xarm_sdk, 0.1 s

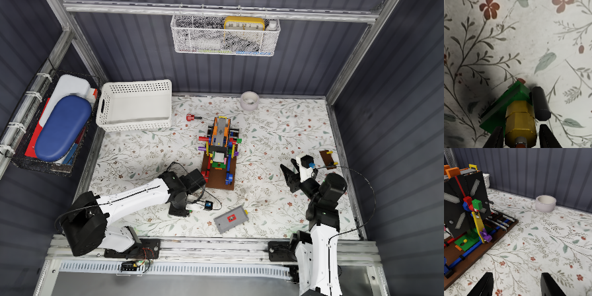R 270 -262 198, 84 49 -24, 50 -87 -1, 44. L 145 122 56, 1 -1 -100, -99 13 -1, 34. Camera -100 -15 981, 48 -1 -88, 2 -100 2
right.set_servo_cartesian([269.9, -261.8, 198.2, -177.4, -76.0, 27.3])
right.set_gripper_position(410)
left.set_servo_cartesian([145.3, 122.2, 56.1, -179.2, -0.2, -97.2])
left.set_gripper_position(315)

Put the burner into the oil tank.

right.set_servo_cartesian([270.1, -261.9, 198.0, -177.0, -75.8, 26.9])
right.set_gripper_position(408)
left.set_servo_cartesian([146.4, 121.9, 72.2, -179.0, 0.0, -97.2])
left.set_gripper_position(309)
